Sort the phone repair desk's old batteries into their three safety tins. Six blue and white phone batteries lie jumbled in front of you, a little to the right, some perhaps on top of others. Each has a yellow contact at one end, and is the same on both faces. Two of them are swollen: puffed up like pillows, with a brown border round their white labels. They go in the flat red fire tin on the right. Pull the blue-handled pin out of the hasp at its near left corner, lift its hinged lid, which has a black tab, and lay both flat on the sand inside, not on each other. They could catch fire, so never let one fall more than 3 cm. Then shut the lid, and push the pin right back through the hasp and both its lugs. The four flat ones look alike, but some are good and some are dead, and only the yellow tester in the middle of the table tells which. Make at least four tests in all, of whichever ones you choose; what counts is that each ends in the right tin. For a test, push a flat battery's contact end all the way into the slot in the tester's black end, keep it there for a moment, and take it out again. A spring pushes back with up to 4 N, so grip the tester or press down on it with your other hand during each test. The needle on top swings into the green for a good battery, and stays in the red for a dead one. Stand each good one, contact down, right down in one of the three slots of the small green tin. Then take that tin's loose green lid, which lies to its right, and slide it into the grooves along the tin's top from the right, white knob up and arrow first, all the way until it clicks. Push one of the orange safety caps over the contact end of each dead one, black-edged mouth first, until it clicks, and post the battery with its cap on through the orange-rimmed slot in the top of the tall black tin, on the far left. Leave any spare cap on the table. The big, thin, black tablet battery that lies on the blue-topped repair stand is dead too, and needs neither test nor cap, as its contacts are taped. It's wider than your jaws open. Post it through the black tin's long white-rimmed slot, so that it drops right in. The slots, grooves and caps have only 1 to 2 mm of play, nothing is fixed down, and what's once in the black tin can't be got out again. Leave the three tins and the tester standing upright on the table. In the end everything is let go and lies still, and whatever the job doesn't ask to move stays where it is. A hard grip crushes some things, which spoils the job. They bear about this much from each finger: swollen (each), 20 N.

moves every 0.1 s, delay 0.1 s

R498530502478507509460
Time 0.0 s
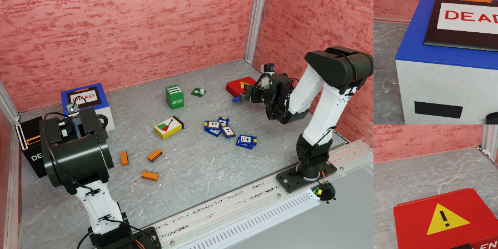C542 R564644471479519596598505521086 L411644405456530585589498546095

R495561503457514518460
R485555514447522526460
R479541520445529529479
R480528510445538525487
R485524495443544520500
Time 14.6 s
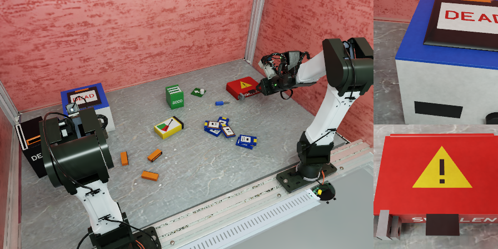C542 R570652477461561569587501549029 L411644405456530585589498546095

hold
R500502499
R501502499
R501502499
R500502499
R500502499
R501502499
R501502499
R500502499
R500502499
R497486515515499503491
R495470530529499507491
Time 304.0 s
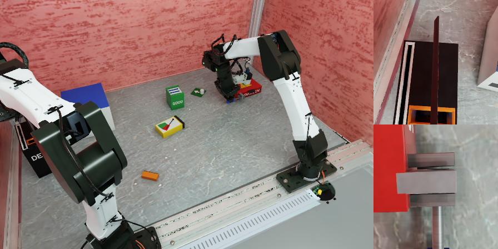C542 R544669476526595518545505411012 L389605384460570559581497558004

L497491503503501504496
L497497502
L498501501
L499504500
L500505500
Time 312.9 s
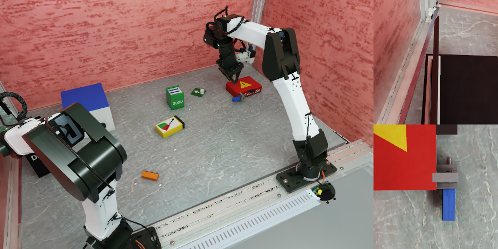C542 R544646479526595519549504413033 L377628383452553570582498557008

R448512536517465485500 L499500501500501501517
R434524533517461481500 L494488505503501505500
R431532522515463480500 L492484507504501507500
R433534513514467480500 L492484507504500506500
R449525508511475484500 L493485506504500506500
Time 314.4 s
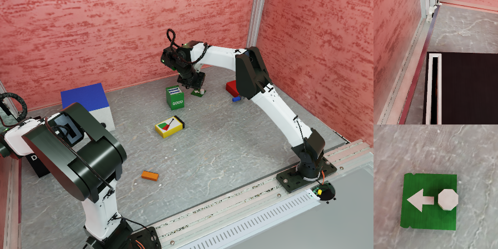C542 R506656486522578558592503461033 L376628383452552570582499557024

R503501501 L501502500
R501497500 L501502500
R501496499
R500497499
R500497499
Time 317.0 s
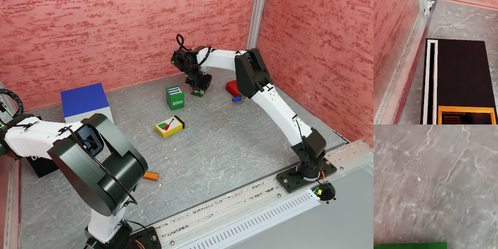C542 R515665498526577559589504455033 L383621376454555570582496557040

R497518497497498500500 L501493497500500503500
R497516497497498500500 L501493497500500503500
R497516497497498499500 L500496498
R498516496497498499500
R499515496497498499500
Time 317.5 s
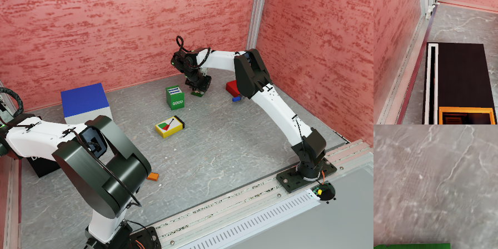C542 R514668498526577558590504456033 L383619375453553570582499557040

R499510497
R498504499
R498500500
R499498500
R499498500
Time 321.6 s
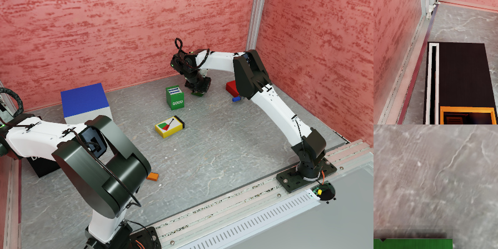C542 R512667497522579557593501464018 L383619375452553570582499557040

R458431485504458507500
R452408471508447508500
R462406454510444508500
R470414446512444508500
R485443451509456505500
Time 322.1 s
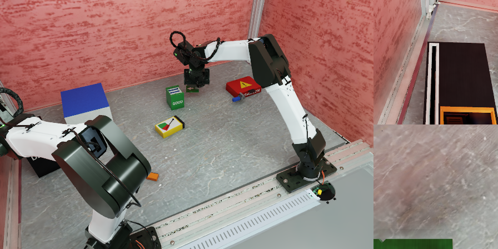C542 R505650480490581558599502515017 L383619375452553570582499557040

R492467461507467503500
R489479482506479503500
R489482493505488504500
R486476502506493506500
R487473504506495507500
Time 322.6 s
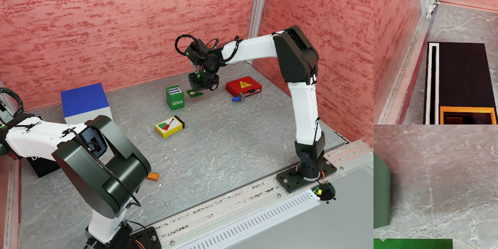C542 R505648469477581554592499540018 L383619375452553570582499557040

R489474503505496506500
R490475502504497506500
R492476502504498506500
R493478503504499506500
R494484503503499504500
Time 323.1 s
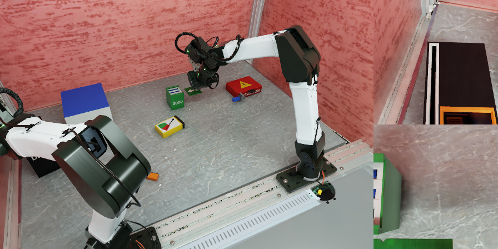C542 R504644469472578556591502542018 L383619375452553570582499557040

R496492503
R498499501
R500502500
R501503500
R500503500
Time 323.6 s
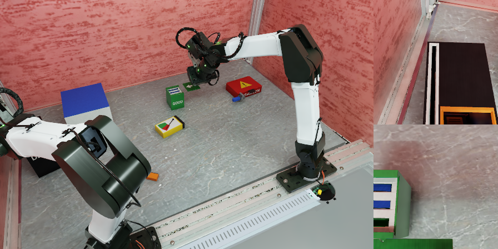C542 R502641470470577557590503543018 L383619375452553570582499557040

R500503500
R501503500
R501503500
R501504500
R501504500
R501504500
R501503500
R501503500
R501503500
R501503500
R501503500
R499506507500500500500
R498508515501499500500
R499516526500500500500
R501521535500501500500
R501520535
R498518528
R492512517
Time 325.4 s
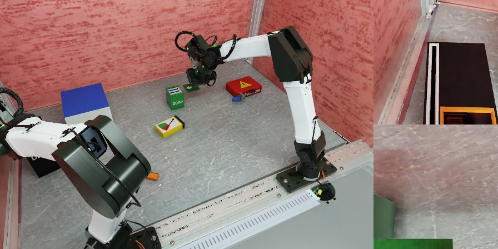C542 R503649480473579556591502542018 L383619375452553570582499557040

R488509512
R489506509
R491505507
R494503504
R495501503
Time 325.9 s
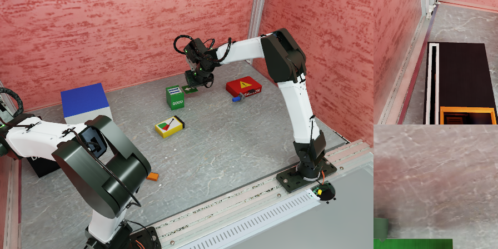C542 R501653482472578556591502542018 L383619375452553570582499557040

R495500503
R496500503
R496500502
R497500502
R497501501
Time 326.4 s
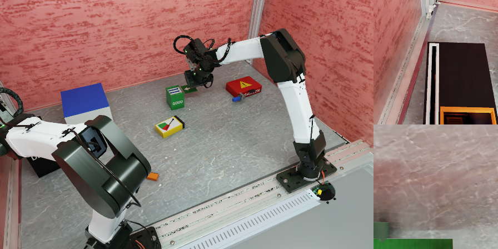C542 R500652483471577557591503542018 L383619375452553570582499557040

R498501500
hold
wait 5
R499500499
R498501499
R498501498
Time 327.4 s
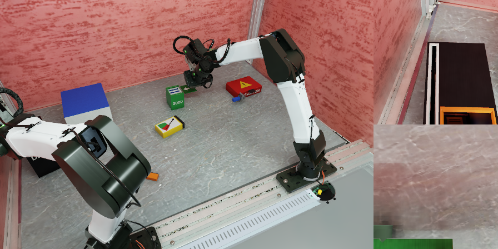C542 R499652483471577557590503543018 L383619375452553570582499557040

R498501498
R498502498
R498502499
R498502499
R497503498
R496503497
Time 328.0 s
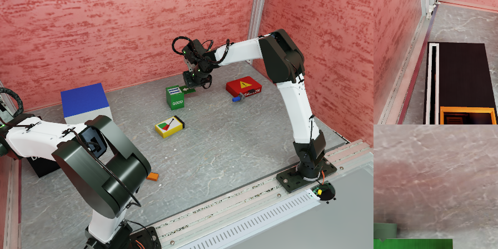C542 R499653482471577557590503543018 L383619375452553570582499557040

R495503497
R495503497
R496504497
R498504497
R498504498
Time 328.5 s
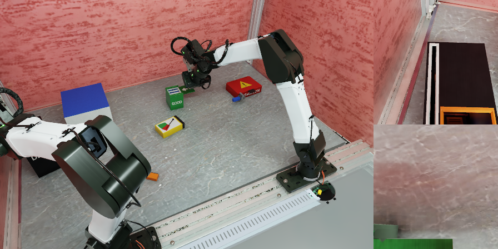C542 R498652482471576557590502543018 L383619375452553570582499557040

R498504498
R499504498
R500504498
R501504499
R501503499
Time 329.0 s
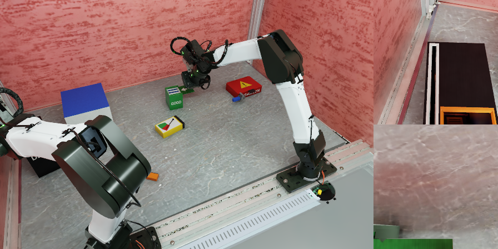C542 R497653482471576558591503542018 L383619375452553570582499557040

R501503499
R501503499
R501503499
R501503499
R501503499
R501503499
R501503499
R501503499
R501503499
R501503499
R501503499
R501503499
R501503499
R501503499
R501503499
R501503499
R501503499
R500503498499501499500
R499504497498502498500
R495503495
R491503493
R490502491
R490502490
R489502490
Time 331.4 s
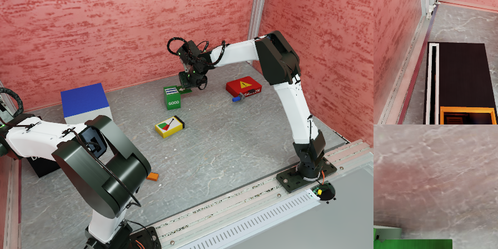C542 R493653481472576559591502541018 L383619375452553570582499557040

R489501489
R489500489498499498500
R488500489
R489500490
R490500491
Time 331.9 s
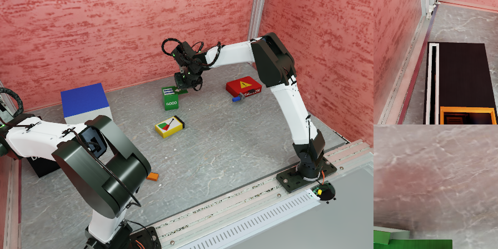C542 R490653480473576559591501540018 L383619375452553570582499557040

R494500492
R496500492
R498500493
R498500493
R498500493
R498500493
R498499493
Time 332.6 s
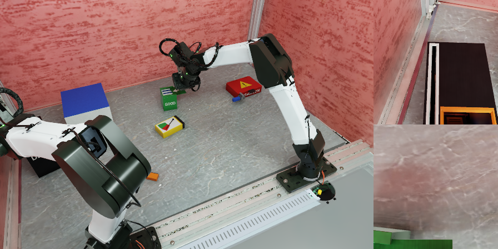C542 R488653479473576559592502540018 L383619375452553570582499557040

R498499494
R499499495
R501500498
R501500499
hold
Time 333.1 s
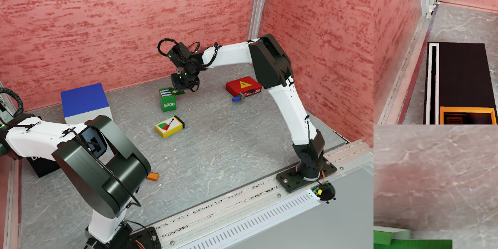C542 R488653478473577558591502541018 L383619375452553570582499557040

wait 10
R504500499500505500500
R507501499499510500500
R505500498500510501500
R502499498501510500500
R502500500502508499500
R502499502503506499500
R502500504503505499500
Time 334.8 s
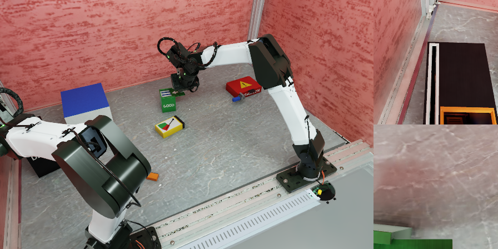C542 R488653476475579557594504535018 L383619375452553570582499557040

R502500505504504499500
R502499505504504499500
R501500505504504499500
R501500505503503499500
R501500505503503499500
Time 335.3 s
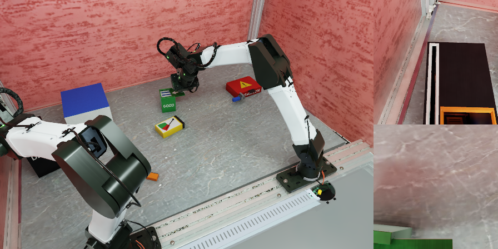C542 R488653476477578558594503534017 L383619375452553570582499557040

R501500505
R501500505
R501500505
R501500505
R501500505
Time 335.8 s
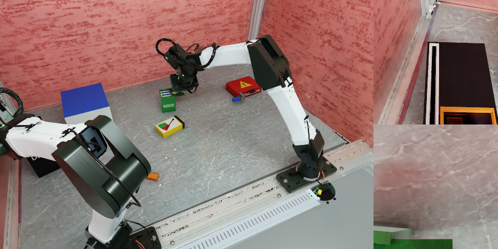C542 R488653476478578559594502533017 L383619375452553570582499557040

R501500504
R501500504
R502500503500503500500
R503501502500504500500
R501501500500505500500
R499501496500506500500
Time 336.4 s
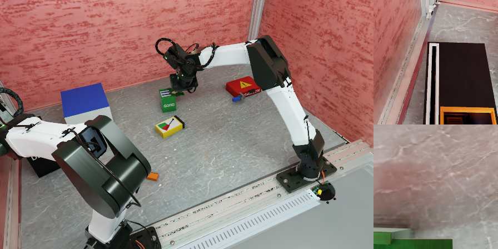C542 R488653476479578559595503531017 L383619375452553570582499557040

R497501495500505499500
R494501494500504499500
R491501493
R488501493
R486501493
